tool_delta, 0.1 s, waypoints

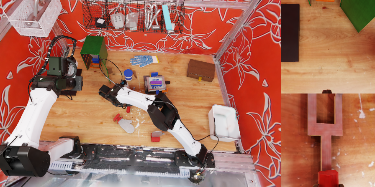R -51 823 427, 27 87 42, 96 -26 -7, 21. L -299 640 432, 2 82 58, 100 0 -4, 0. Camera 857, 2 86 50, 100 -2 0

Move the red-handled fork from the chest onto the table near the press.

R498510520490504498493 L500500500501501500500
